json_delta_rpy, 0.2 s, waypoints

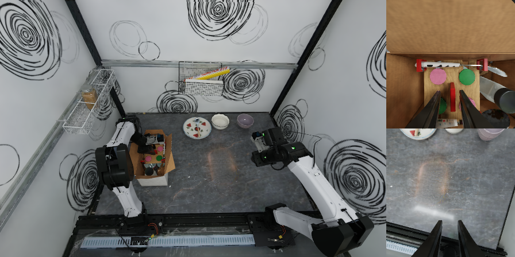R 236 -240 210, 41 10 -91, 26 -97 1, 29. L 342 276 119, 3 -45 -89, -100 -6 0, 36. Camera -138 82 884, 64 -3 -77, -2 -100 2

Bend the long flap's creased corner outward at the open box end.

{"right": {"position": {"x": 0.0, "y": 0.0, "z": -0.1}, "grip": 0.33}, "left": {"position": {"x": -3.1, "y": 14.7, "z": 24.6}, "rotation": {"roll": 0.5, "pitch": -0.8, "yaw": 0.0}, "grip": 0.40}}
